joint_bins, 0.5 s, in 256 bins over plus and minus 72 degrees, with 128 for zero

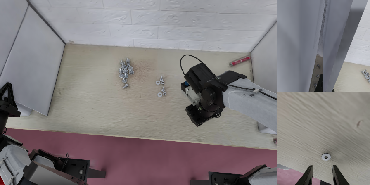R joints 34 92 55 -54 -1 1, 213 -164 37, -2 1 -100, 54 -84 -2, 36. L joints 69 43 7 35 67 -10, 216 444 193, 100 4 -1, 5 -98 20, 4. Camera -4 1 703, 41 7 -91, 9 -100 -4

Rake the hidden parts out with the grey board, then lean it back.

128 128 128 128 128 128 98 134 127 130 133 133 129 0
